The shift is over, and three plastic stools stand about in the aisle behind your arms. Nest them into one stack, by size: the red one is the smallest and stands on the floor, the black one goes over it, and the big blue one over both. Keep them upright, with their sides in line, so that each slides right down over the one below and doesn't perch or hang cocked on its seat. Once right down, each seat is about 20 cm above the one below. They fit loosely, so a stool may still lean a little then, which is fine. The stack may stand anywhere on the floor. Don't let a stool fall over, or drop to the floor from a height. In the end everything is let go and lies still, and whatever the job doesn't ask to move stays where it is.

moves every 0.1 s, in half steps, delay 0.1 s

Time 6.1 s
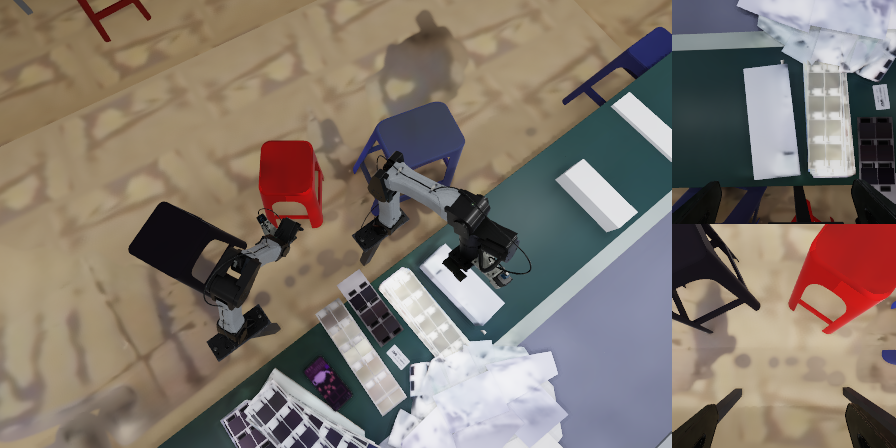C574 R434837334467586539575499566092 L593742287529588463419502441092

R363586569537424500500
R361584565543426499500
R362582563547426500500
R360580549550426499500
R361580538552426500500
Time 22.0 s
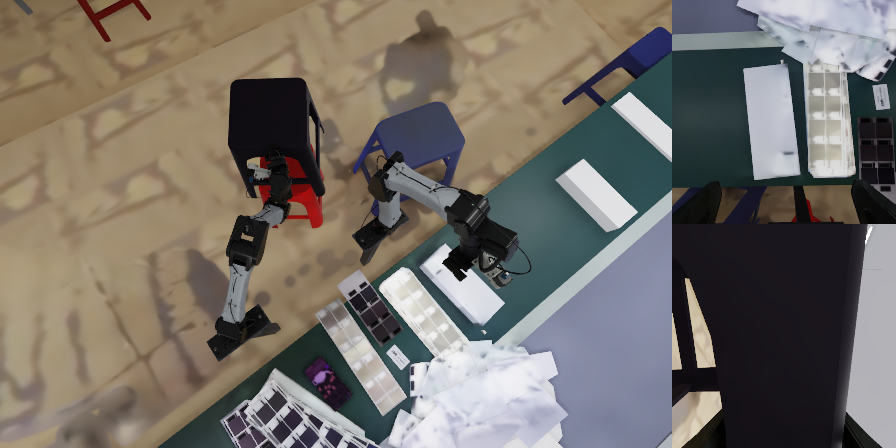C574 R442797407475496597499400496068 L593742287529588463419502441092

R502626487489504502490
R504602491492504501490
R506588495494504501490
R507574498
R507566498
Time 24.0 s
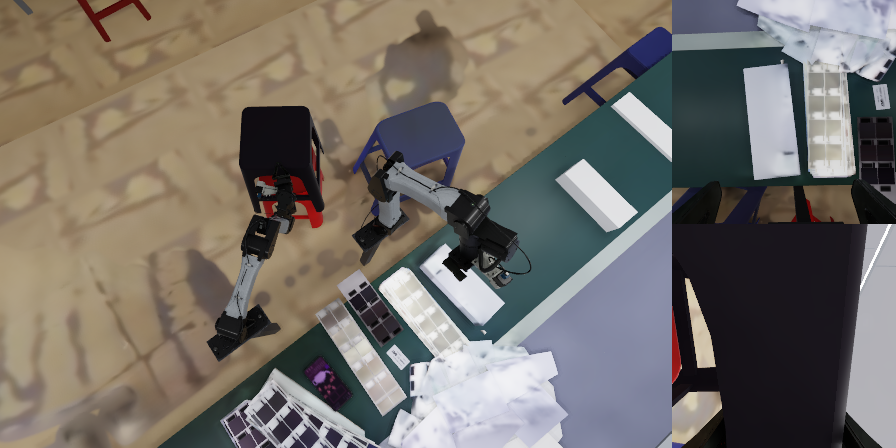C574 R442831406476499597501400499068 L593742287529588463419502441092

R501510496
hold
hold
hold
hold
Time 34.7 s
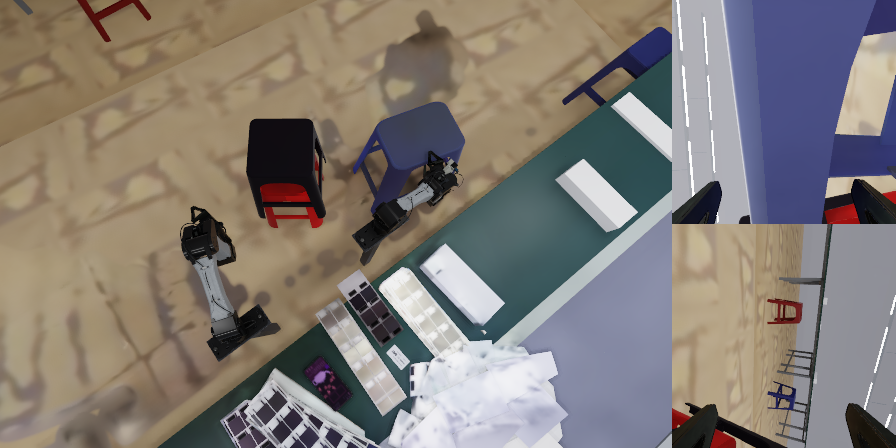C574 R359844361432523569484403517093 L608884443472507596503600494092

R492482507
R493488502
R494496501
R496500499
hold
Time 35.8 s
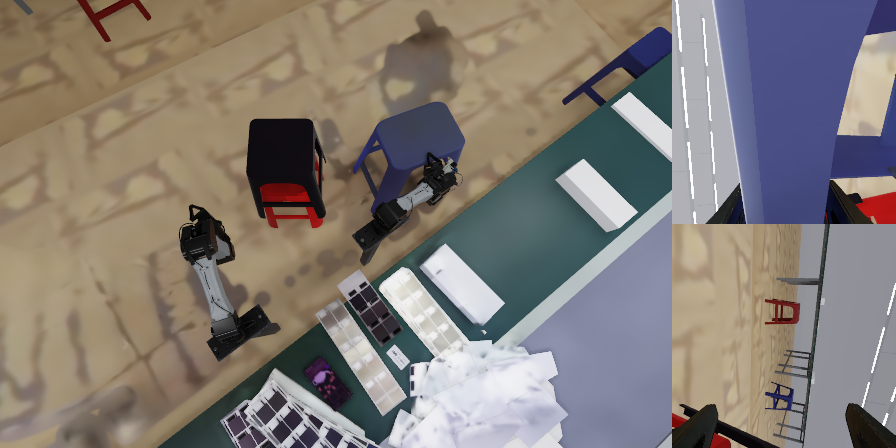C574 R358842362431522569484403516093 L608883444472507596503600494042

L500500500500500500460
L501504498499500502463
L501504498499500502463
L501504498500500500463
L500492500
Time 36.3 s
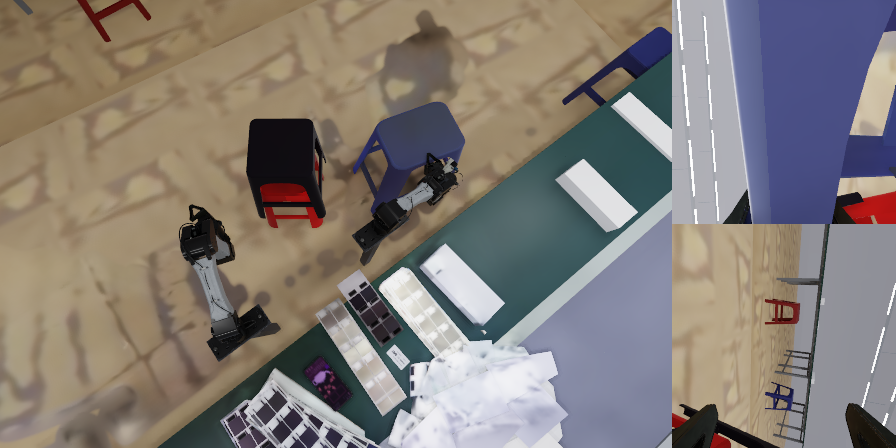C574 R358842362431522569484403516093 L608883444471506596502600494038

L500480500
L498460499
L502438501
L506416505
L514396508
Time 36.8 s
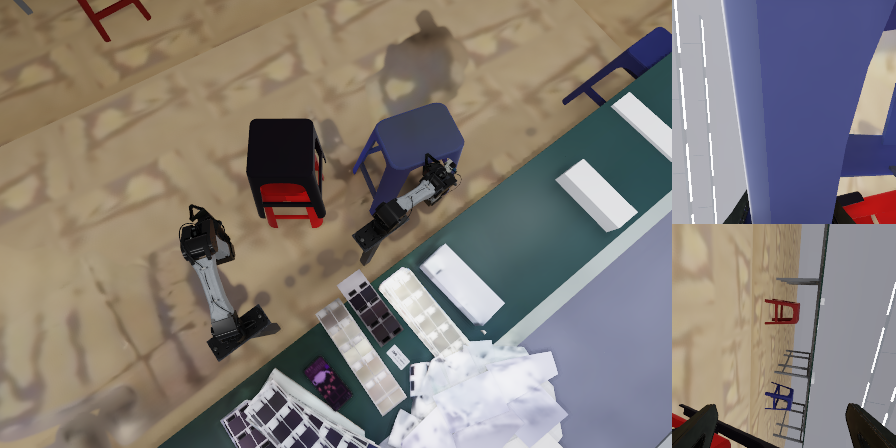C574 R358842362431522569484402515093 L605881442474509596503600491038

L521370515507496500490
L527346520510496500490
L532310524513496499490
L534276528518494496490
L534246532523492492490
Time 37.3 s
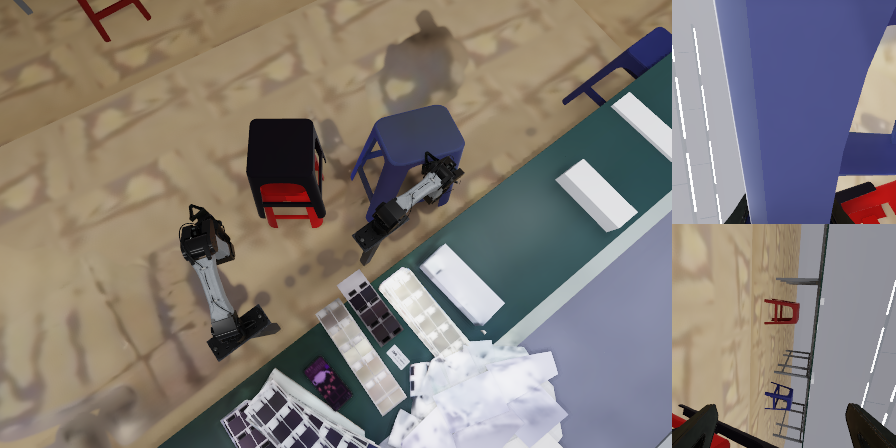C574 R358842362431522569484402515093 L603868439476514596495599484037

L532224534528488486490
L526206536534482480490
L520194537539480474490
L512194534539480474490
L500198527536478474490
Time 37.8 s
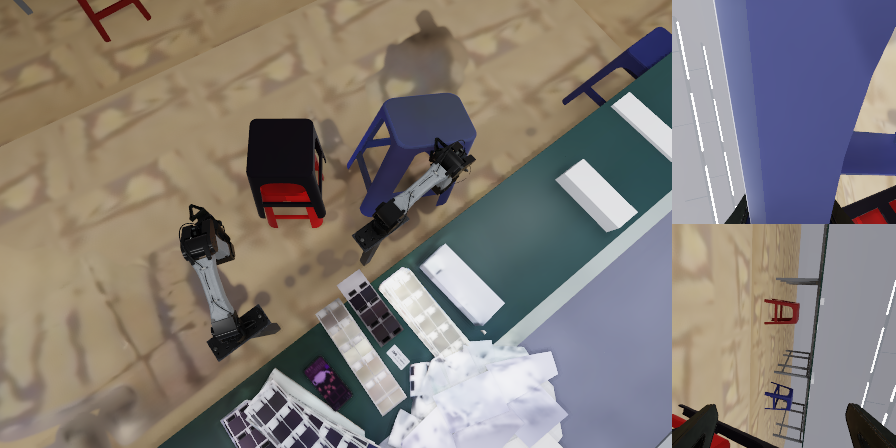C574 R358841362431522569484402515093 L607834442480511597489599487037

L489206522532478476490
L478214516530476480490
L468214514528476478490
L462210512528476476490
L457202508530474472490
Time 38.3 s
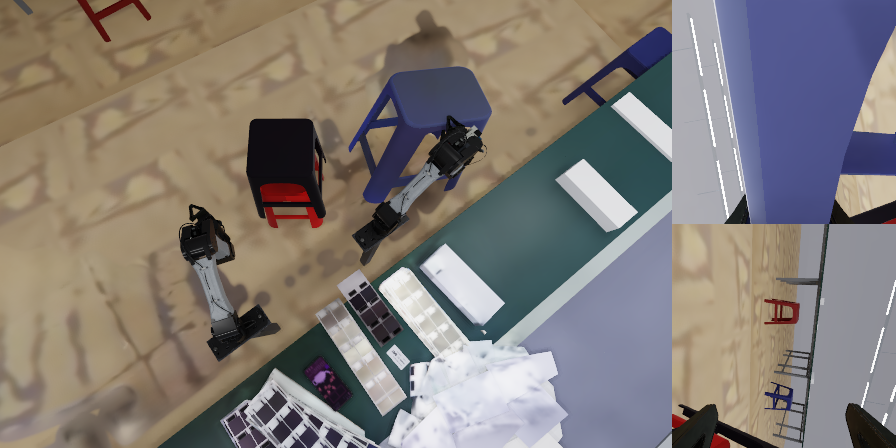C574 R358841362431522569484402515093 L607800445478510597486598487037

L455196507535474469490
L452190507536474467490
L451180509538474465490
L444166509540474465490
L438152507544474460490
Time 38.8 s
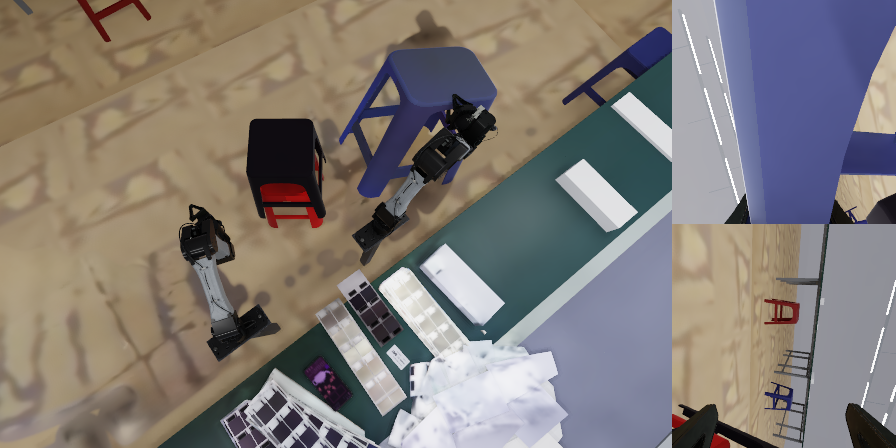C574 R358841362431522569484402515093 L603772449473513595481597482037

L432144502547472460490
L422140495547472460490
L415152488548472461490
L408164477547472463490
L405192468546472464490
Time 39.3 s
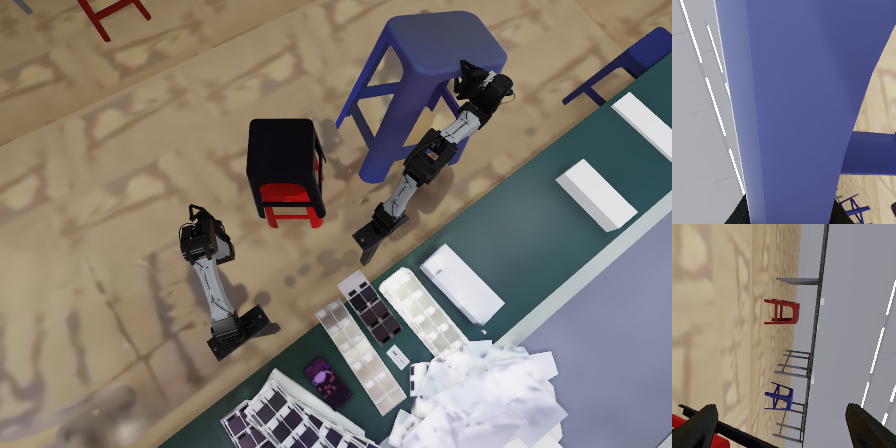C574 R358841362431522569484402515093 L599739457467512594484597482037

L406216459545474466490
L414252455544476467490
L421280452542476469490
L431314452540480472490
L438338452536480474490
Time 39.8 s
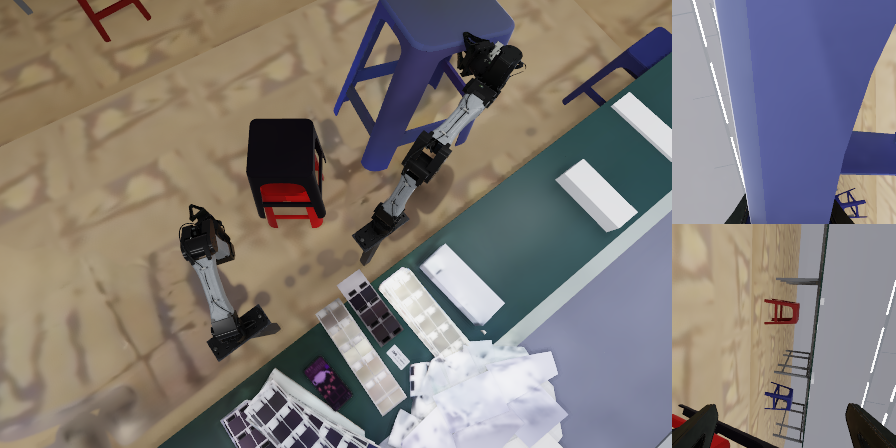C574 R358841362431522569484402515093 L594718459462508592489599487037

L443356453535482476490
L445358453535482476490
L445360453535484476490
L445360453533484475490
L447368454532484476490
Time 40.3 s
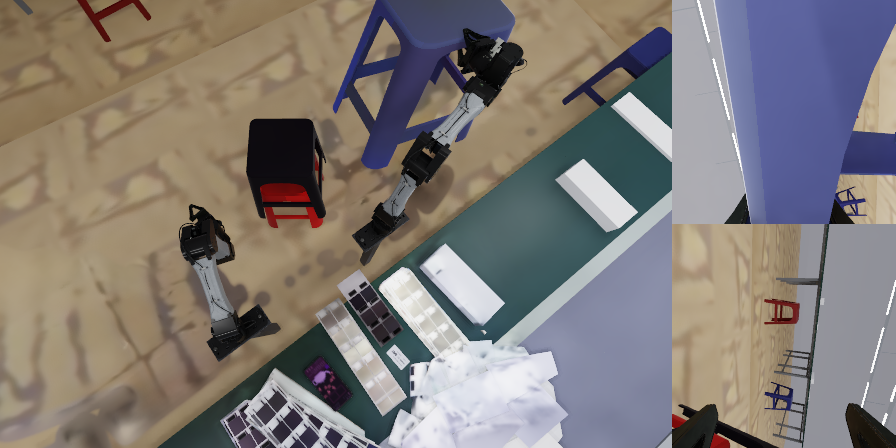C574 R358841362431522569484402515093 L593715459461506592490599489037

L450382456528486478490
L459408461520490483490
L471434469514498488490
L486462482509502491490
L504490498502506497490
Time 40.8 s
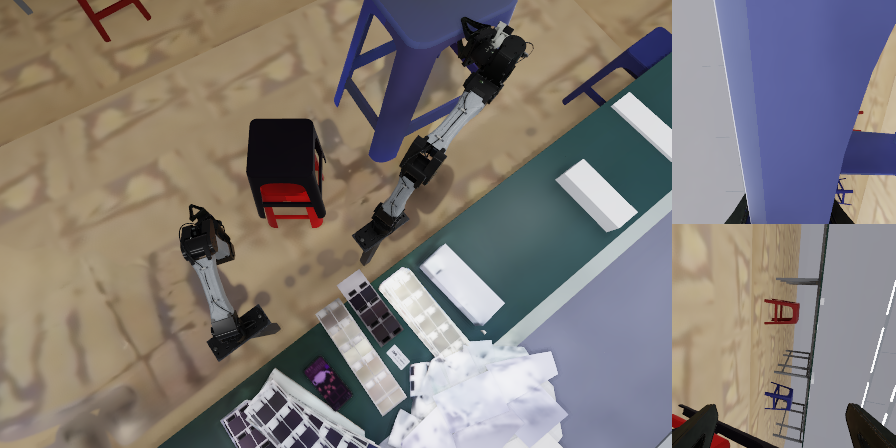C574 R358841362431522569484402515093 L584699452452499587499600501037

L518510513500510500490
L527522520496512502490
L527524520496512502490
L524522518496510502490
L519520514497506500490
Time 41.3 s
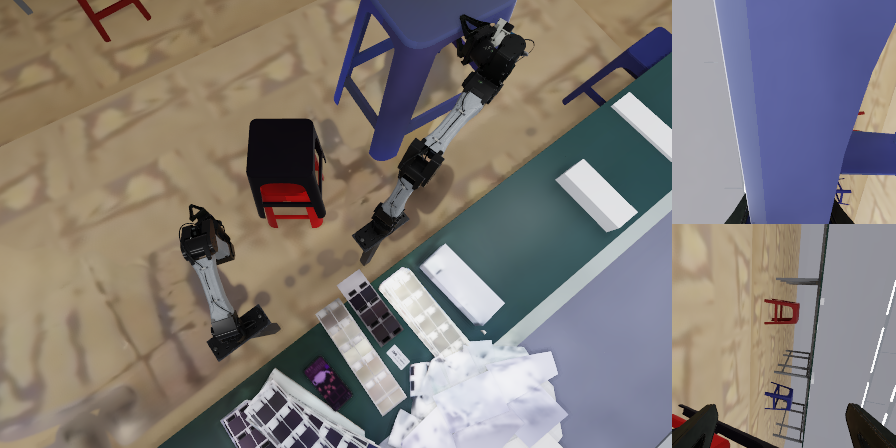C574 R358841362431522569484402515093 L584697452454498589499600502037

L513518512
L510518510
L507518508
L504514505
L500508503
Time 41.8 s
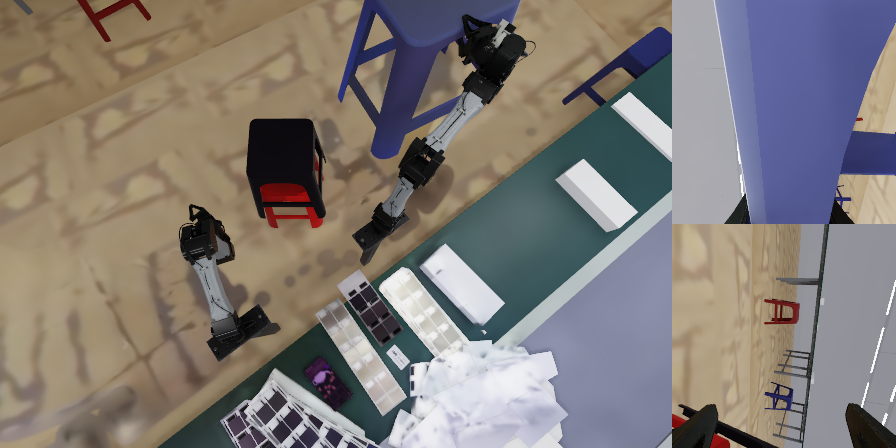C574 R358841362431522569484402515093 L586699453456499590500600501037

hold
L495496496
L495496496
L495496496
L478494504503494500490
L457490511503488500490
L422488522500478500490
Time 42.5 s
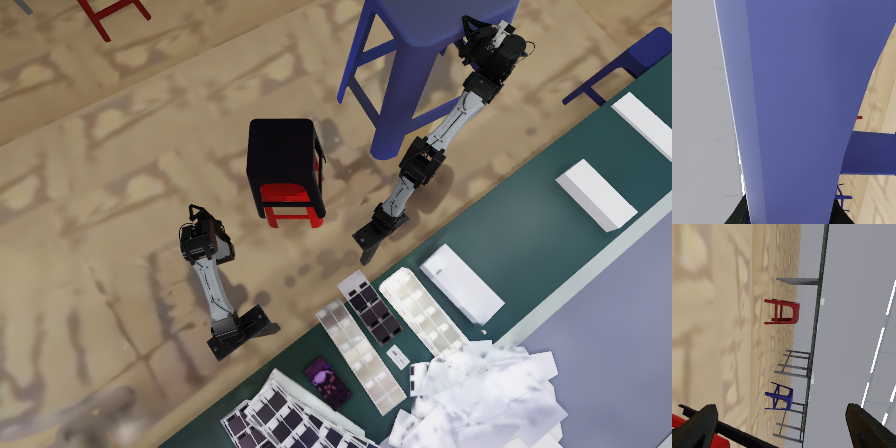C574 R358841362431522569484402515093 L586700454455499589500600501037

L389486530499470502490
L353482532499460502490
L331480528500454503490
L321480518500452503490
L320482510499450502490
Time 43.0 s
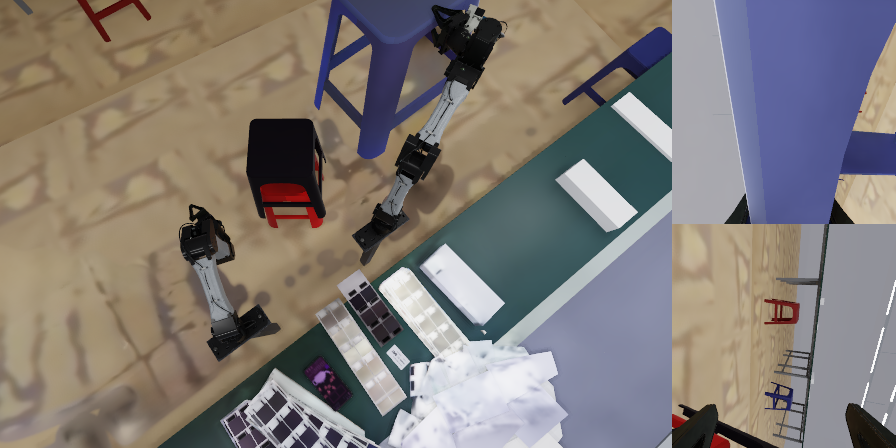C574 R358841362431522569484402515093 L558697461435499576500600501037

L324488498499452502490
L329492490499454502490
L334500480496456502490
L336500474496456502490
L337504463497458500490
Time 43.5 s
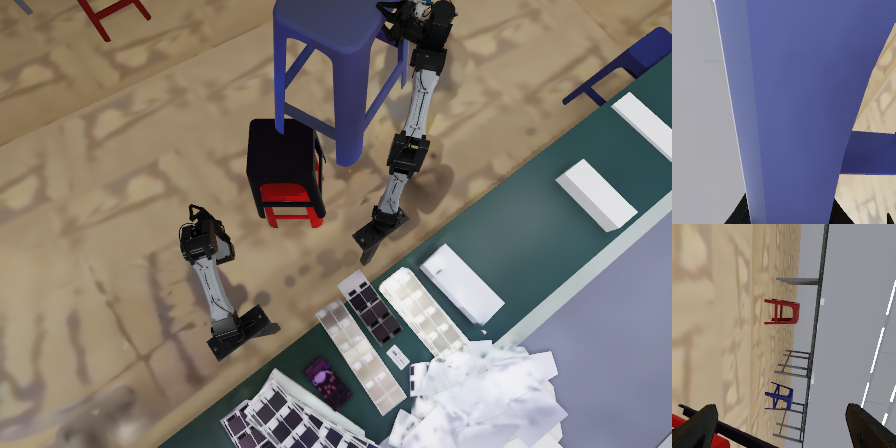C574 R358842362431522569484402515093 L520696458412499548499600501037

L339508457497458500490
L347514448496458502490
L356518442497460500490
L375528444494464501490
L389538449488468499490
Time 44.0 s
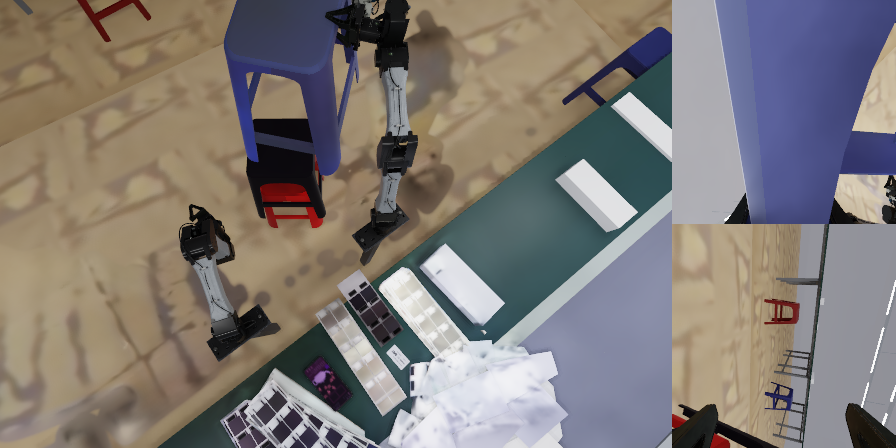C574 R358842362431522569484402515093 L487695445402497518498600505037

L410548457487476498490
L425550460487482498490
L442558468488492499490
L455554467491502499490
L468550466493508500490
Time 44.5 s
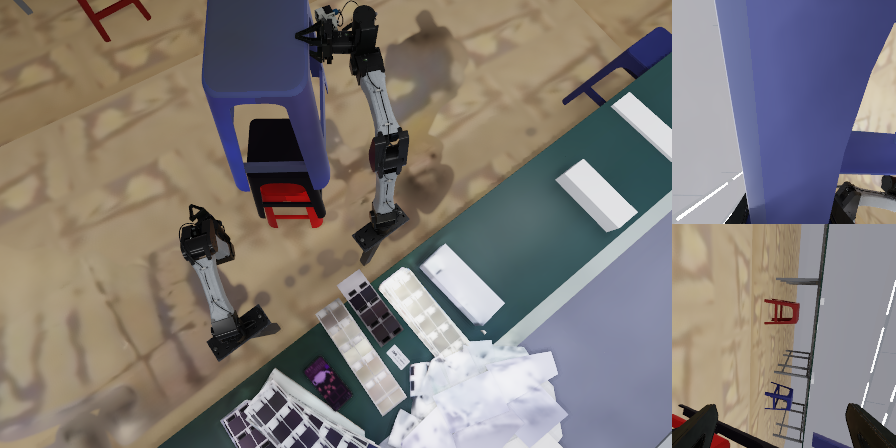C574 R358842362431522569484402515093 L470705437400499499499600500037

L477538461497510500490
L488536462503510502490
L495540466503508502490
L500552473502508501490
L503564480497508500490
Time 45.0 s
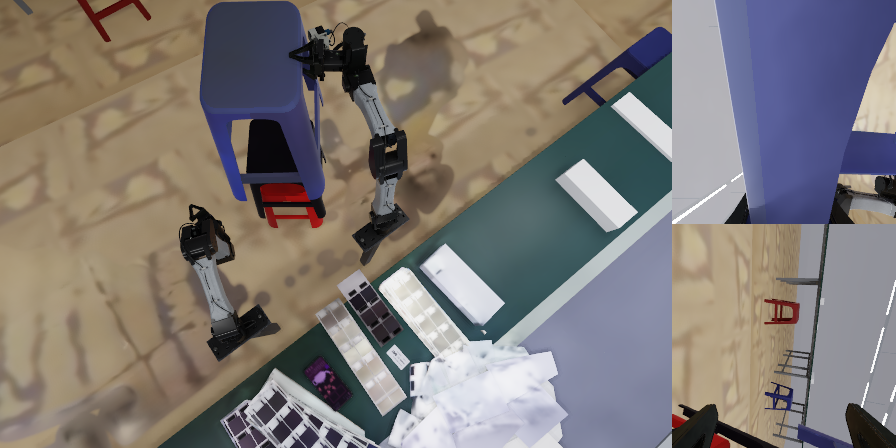C574 R358842362431522569484402515093 L466718434400498501498600501037

L501574481496506499490
L502576484496506499490
L500568483497506500490
L500564483
L499556487496506499490
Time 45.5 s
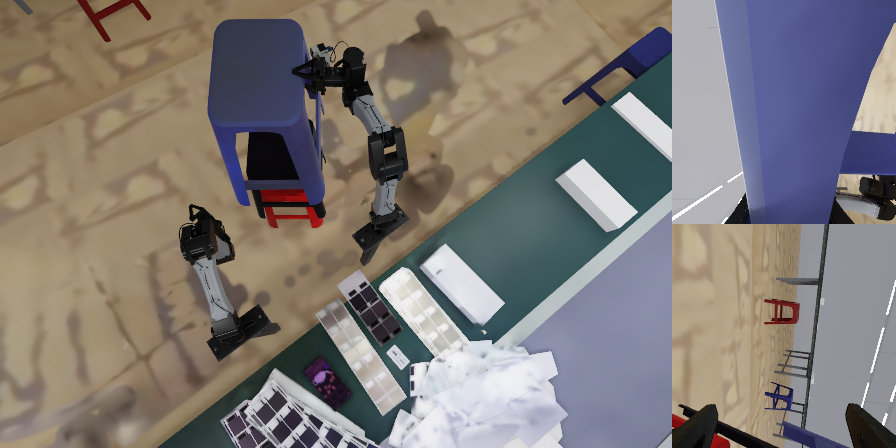C574 R358842362431522569484402515093 L466733433400498502498600502037

L499552492494506498490
L498540493491506499490
L498528493494506498490
L496522495494506498490
L496522495494506498490
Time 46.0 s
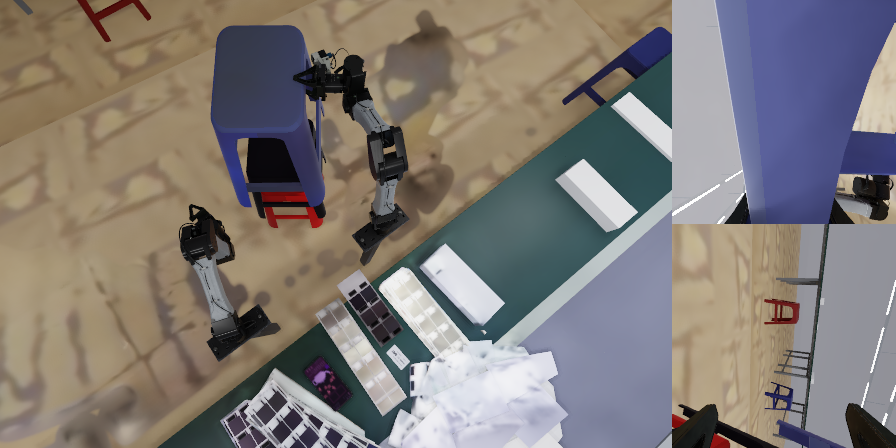C574 R358842362431522569484402515093 L467736432400498502498600502037

L496520495494506498490
L498520496494506498490
L498514496496504499490
L501504496
L501494496
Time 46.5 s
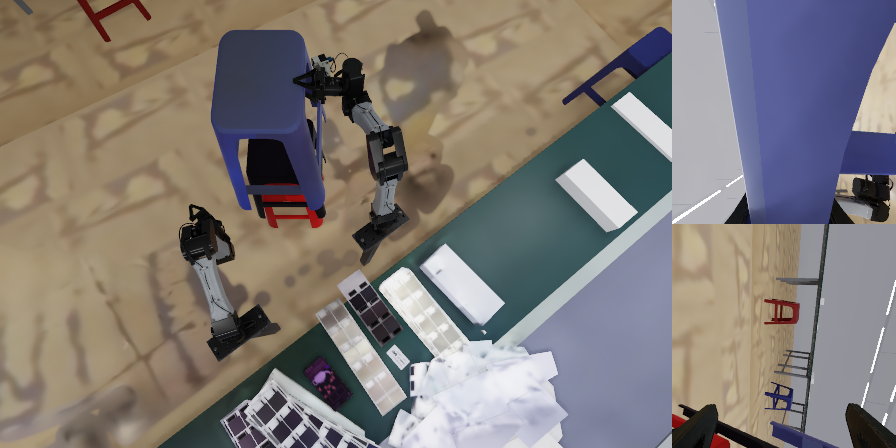C574 R358842362431522569484402515093 L466741432400499504499600499037

L502490494
L502490494
L501490491
L500490493
L500492493
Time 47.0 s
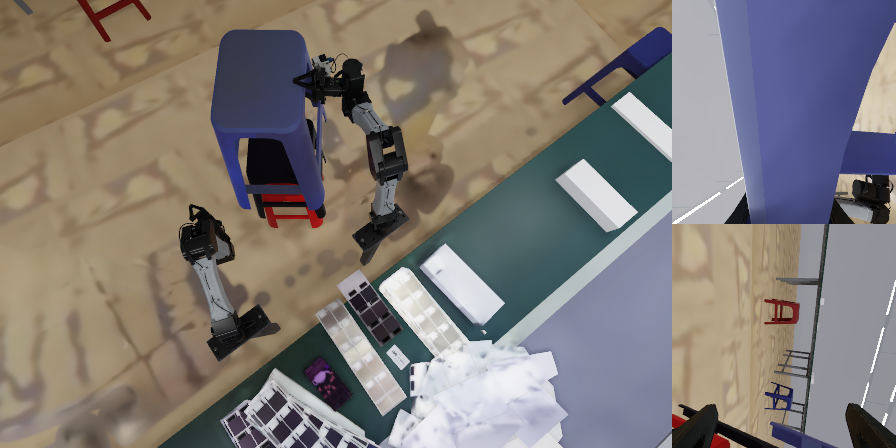C574 R358842362431522569484402515093 L466741433400499505499600499037

L500492493
L501502486
L501512478
L499532482
L497548488498496499490
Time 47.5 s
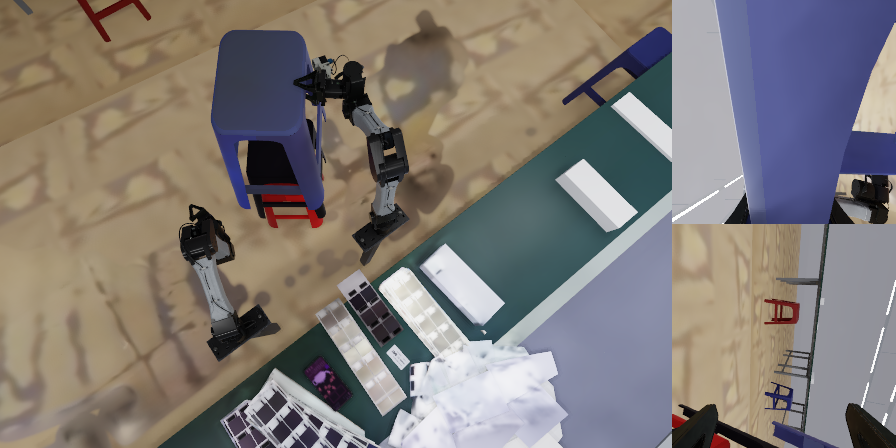C574 R358842362431522569484402515093 L466741430400498504498600502037

L497560498
L498568503
L497580510494502498490
L496594519491504496490
L494616525486504495490
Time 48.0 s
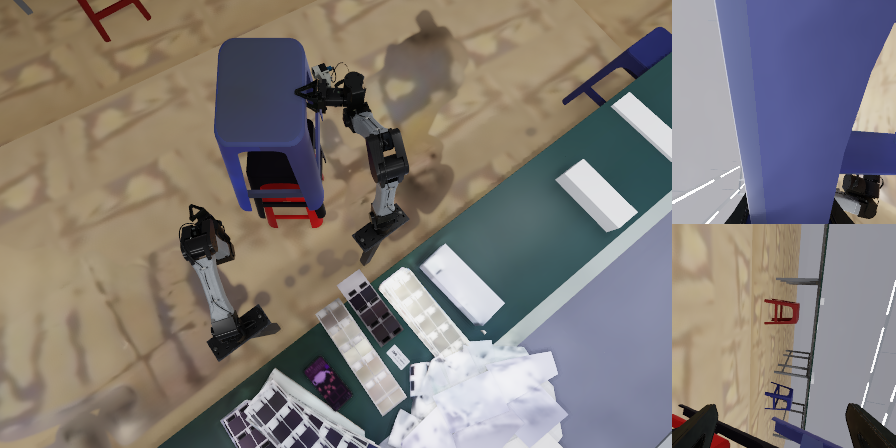C574 R358842362431522569484402515093 L467746425400496501496600507037

L493636530485504494490
L492648531483504493490
L492650531483506493490
L494646528485506494490
L493642527486506495490
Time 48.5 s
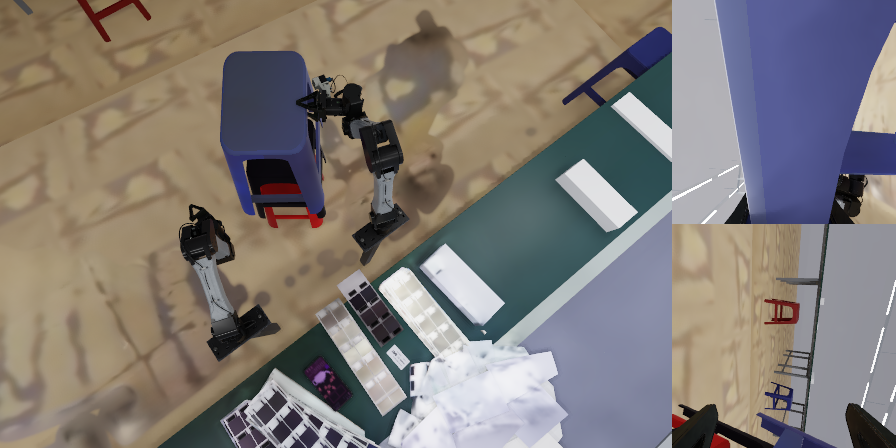C574 R358842362431522569484402515093 L466764427400497500497600506037

L495638524488506493490
L497638520486506495490
L498634516486506495490
L499630514485506494490
L499618512483506493490
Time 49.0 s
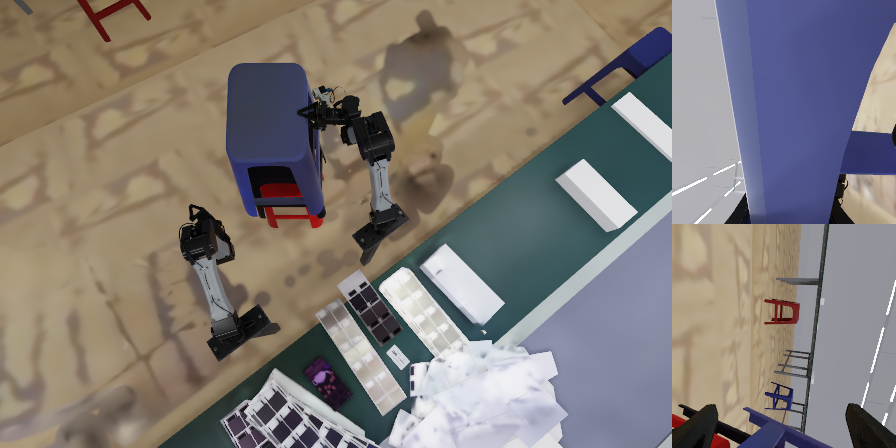C574 R358842362431522569484402515093 L465780429400496500496600506037

L500610510486506495490
L501602508489506495490
L501598508491506496490
L501596508489506495490
L500596510489506495490
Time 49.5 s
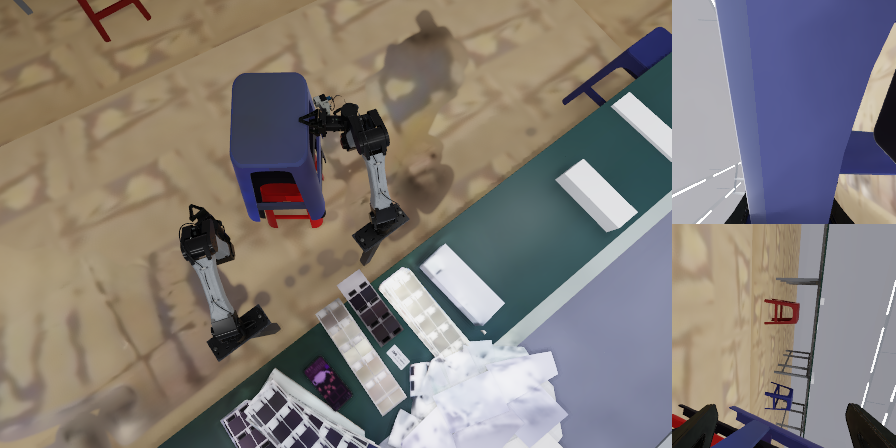C574 R358842362431522569484402515093 L465791429400497500497600505037

L500592510488506496490
L502590511491506496490
L501572513492506497490
L499558514491506496490
L498550513491504496490
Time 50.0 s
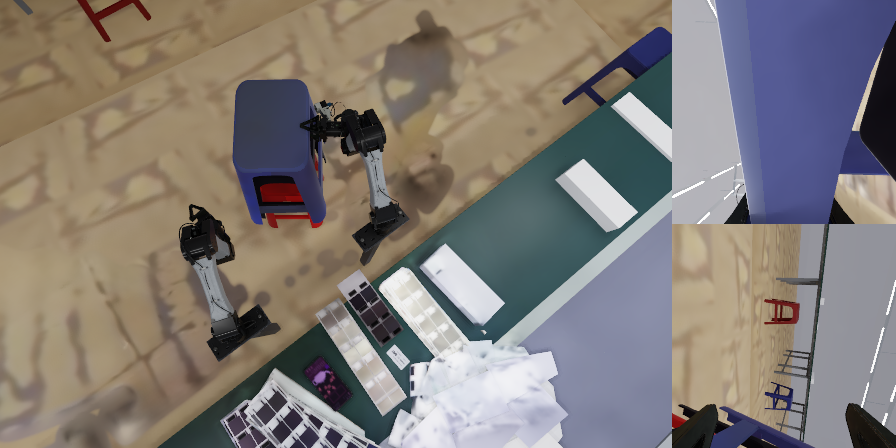C574 R358842362431522569484402515093 L466798428400498501498600504037

L498548513492504497490
L499546512492504497490
L499546512492504497490
L500542510492504497490
L501532506492504497490
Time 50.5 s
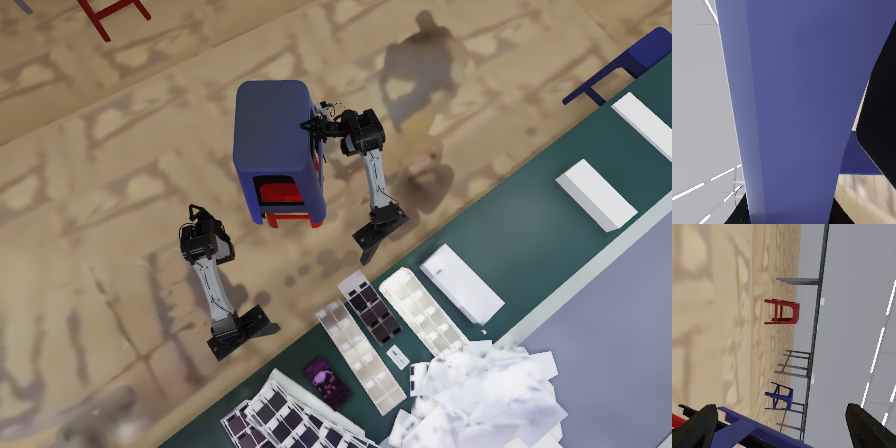C574 R358842362431522569484402515093 L465801430400498503498600503037

L502520501
L501508498
L500506497
L500504497
L499506502
L497508508
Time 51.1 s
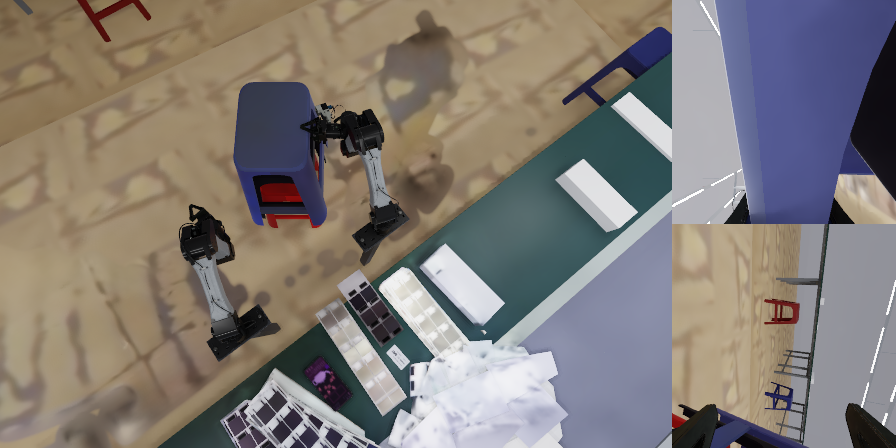C574 R358842362431522569484402515093 L465803430400499504499600501037

L496512509
L497516510499498502490
L499522509
L497528508
L496526505
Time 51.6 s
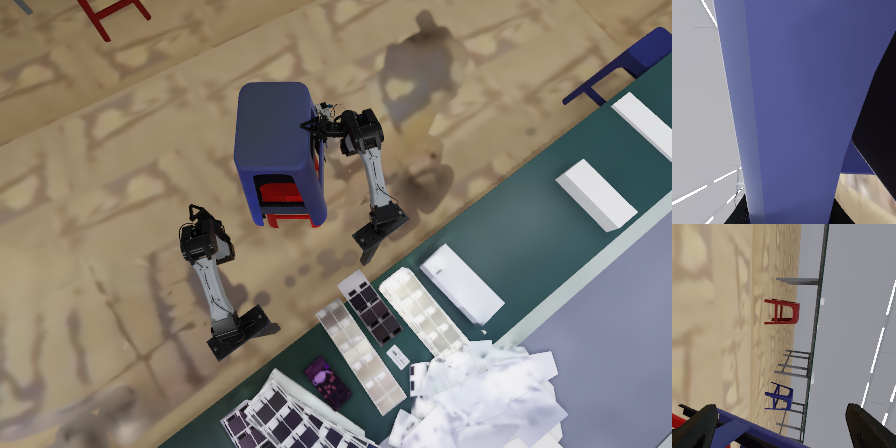C574 R358842362431522569484402515093 L465804431400498501498600501037

L496526505
L498526503
L498526503
L498526503
L498526503
L498526503
L498526503
L498526503500506497540
L498526503500506497540
L497528500497506498540
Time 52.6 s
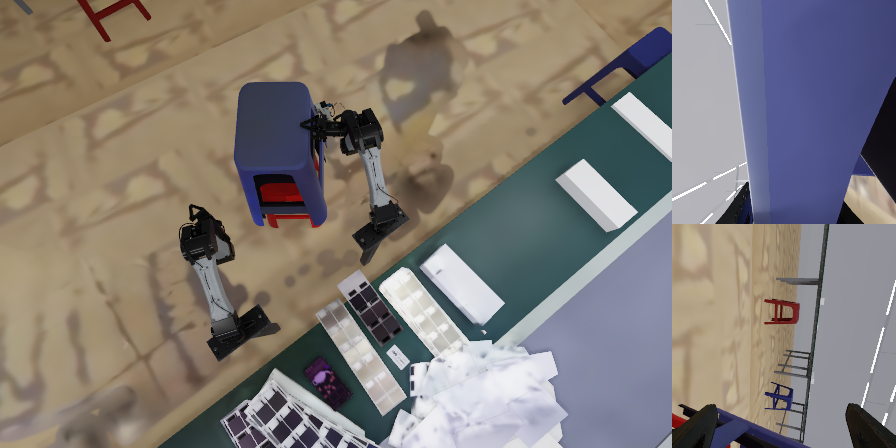C574 R358842362431522569484402515093 L465801434400496502496600508075

L504544488484502495518
L505544484480500493512
L505540484482498494500
L505528484486498495500
L504518488491498499500
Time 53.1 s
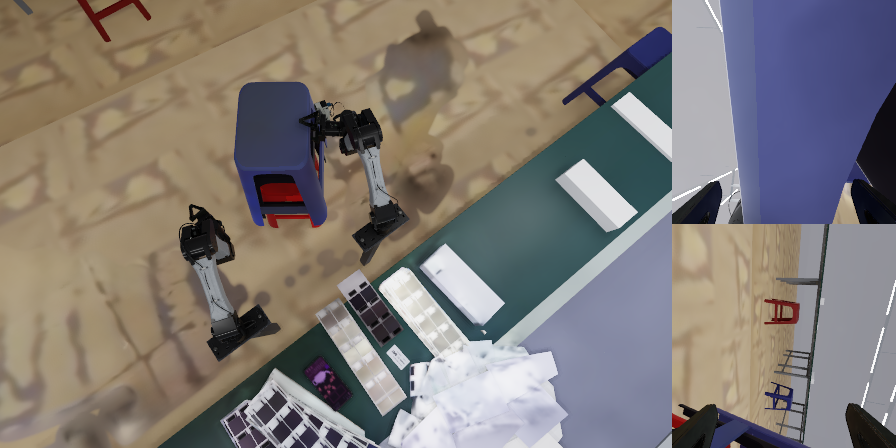C574 R358842362431522569484402515093 L465805433400498504498600504092

L501510491494498498500
L501506496
hold
hold
hold
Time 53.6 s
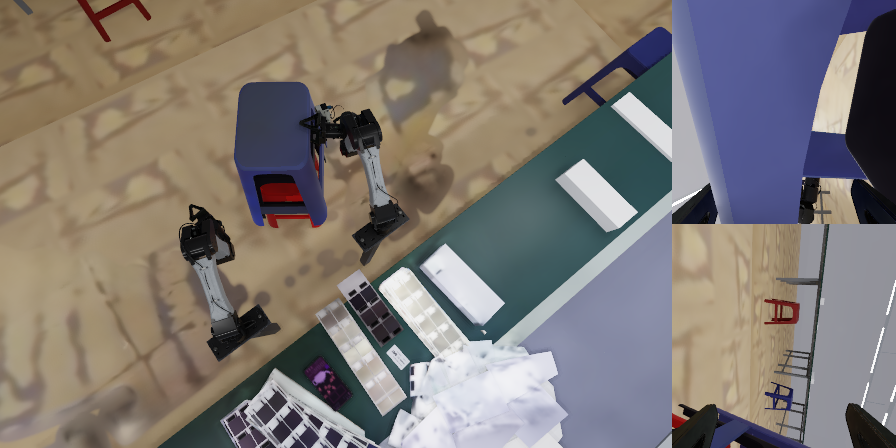C574 R358842362431522569484402515093 L465807432400499504499600501092

L519496509500502500500
L537496520500506500500
L567492537500510500500
L596486552500516500500
L614478561500522500500
L617468560502522501500
L607454553504520501500
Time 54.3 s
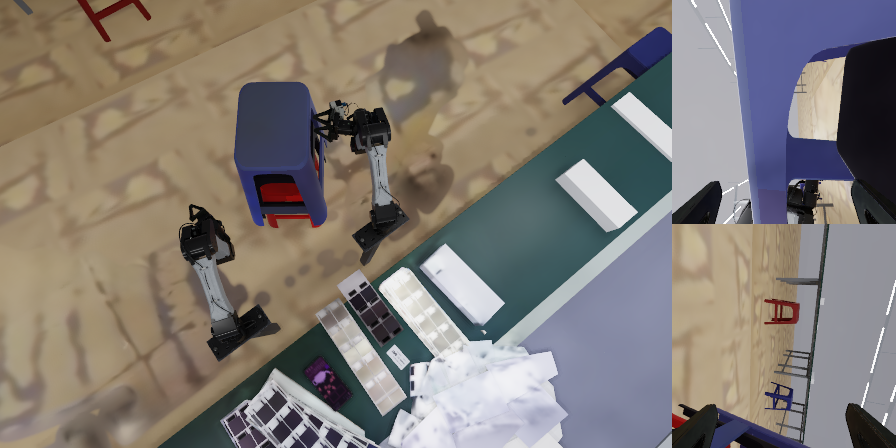C574 R358842362431522569484402515093 L482808442401500516499600498092

L598442549507520500500
L577432541510516500500
L561432532513512499500
L537444520514506501500
L521456513513502499500
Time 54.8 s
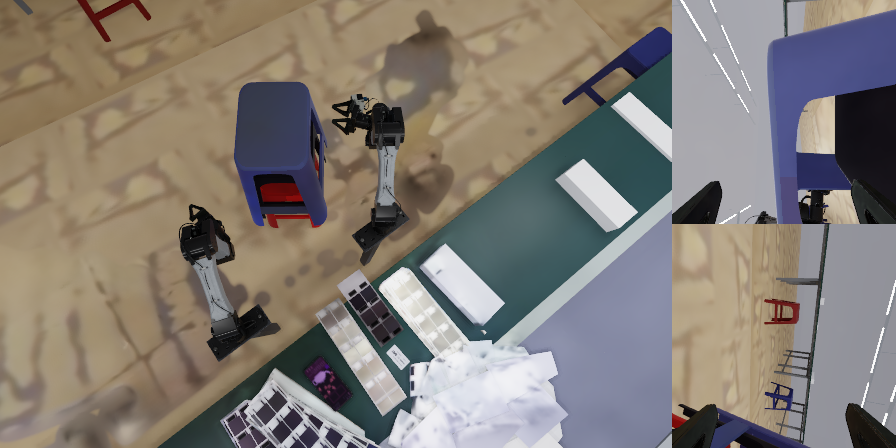C574 R358842362431522569484402515093 L497804449404500527499600496092

L511462508512502501500
L510462507512502501500
L510462507512502501500
L509466509508502499500
L509468509508502499500
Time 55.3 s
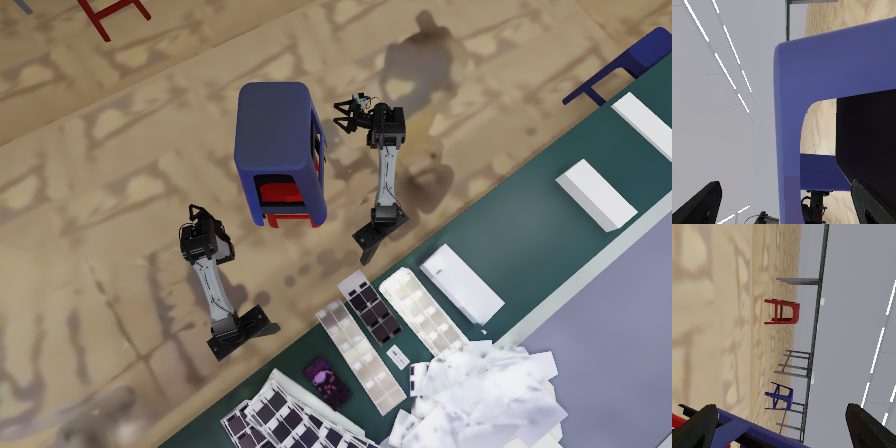C574 R358842362431522569484402515093 L497802449404500527499600497092

L508474506510500500500
L505488504507500500500
hold
hold
hold
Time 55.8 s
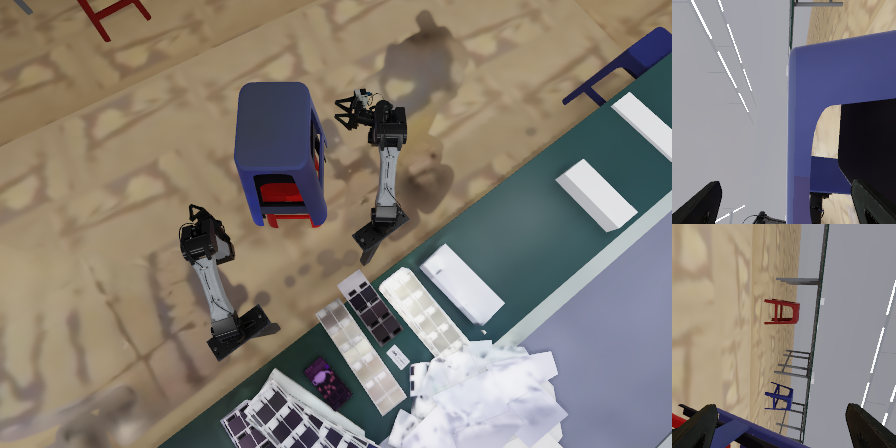C574 R358842362431522569484402515093 L498799450404498527499600502092

hold
hold
hold
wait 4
L500504500
L500504500
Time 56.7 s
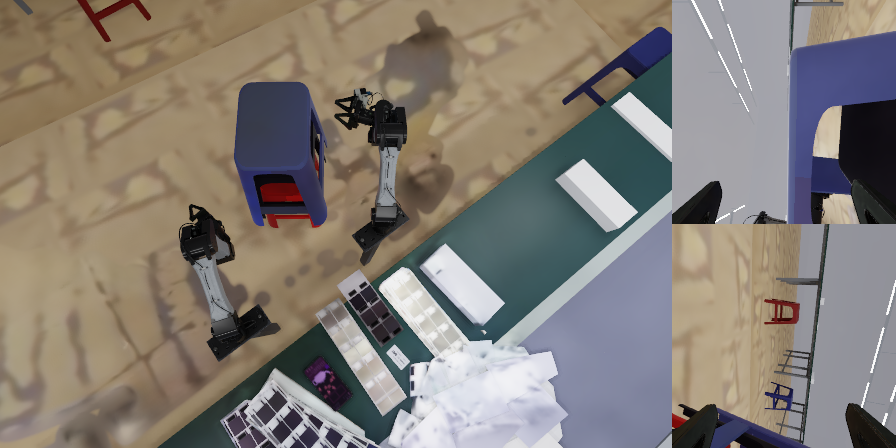C574 R358842362431522569484402515093 L498798450404498527499600502092

L498504499
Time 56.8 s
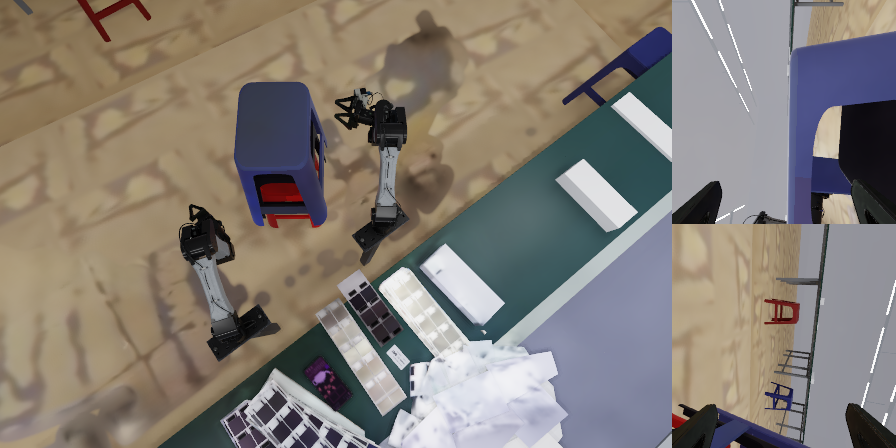C574 R358842362431522569484402515093 L498798450404498527499600502092

done
